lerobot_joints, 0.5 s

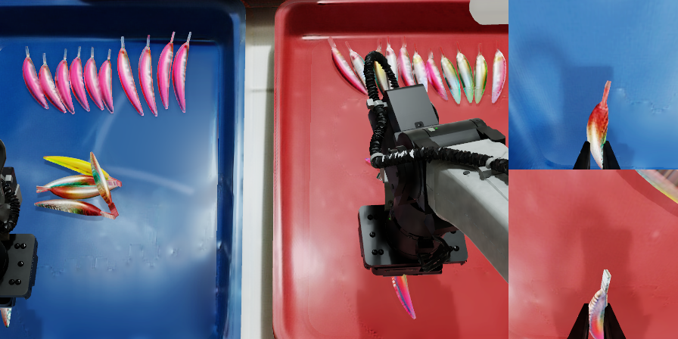R joints 12 109 71 -53 0 10, 326 -160 25, -1 0 -100, 4 -100 0, 13. L joints 7 102 63 -52 0 7, 293 268 25, -3 0 -100, 0 -100 0, 12. Camera 10 3 859, 46 -1 -89, -1 -100 0
{"right_j1.pos": 12.3, "right_j2.pos": 108.8, "right_j3.pos": 70.9, "right_j4.pos": -52.6, "right_j5.pos": 0.0, "right_j6.pos": 9.6, "right_grip.pos": 14, "left_j1.pos": 7.2, "left_j2.pos": 102.4, "left_j3.pos": 62.6, "left_j4.pos": -52.0, "left_j5.pos": -0.1, "left_j6.pos": 7.4, "left_grip.pos": 12}

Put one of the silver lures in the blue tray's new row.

{"right_j1.pos": 12.3, "right_j2.pos": 108.6, "right_j3.pos": 71.7, "right_j4.pos": -53.7, "right_j5.pos": 0.0, "right_j6.pos": 9.6, "right_grip.pos": 10, "left_j1.pos": 7.2, "left_j2.pos": 101.0, "left_j3.pos": 63.0, "left_j4.pos": -52.7, "left_j5.pos": 0.0, "left_j6.pos": 7.3, "left_grip.pos": 9}
